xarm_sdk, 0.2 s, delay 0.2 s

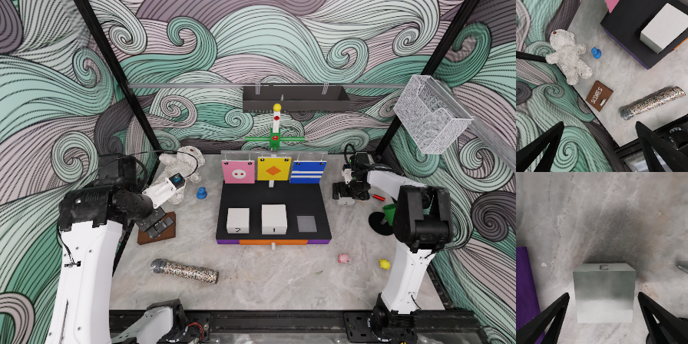R 453 -316 31, 26 0 -97, -2 -100 0, 97. L 249 338 281, 49 5 -87, -65 -65 -40, 97. Camera -55 59 792, 65 0 -76, 0 -100 0
right.set_servo_cartesian([453.3, -315.7, 31.4, -179.9, -15.1, -1.0])
right.set_gripper_position(847)
left.set_servo_cartesian([249.3, 337.6, 280.9, -155.3, -16.9, -52.5])
left.set_gripper_position(846)

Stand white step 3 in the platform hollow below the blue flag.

right.set_servo_cartesian([454.7, -315.7, 28.5, -180.0, -15.1, -0.8])
left.set_servo_cartesian([249.5, 337.6, 280.9, -155.3, -16.8, -52.5])
left.set_gripper_position(850)
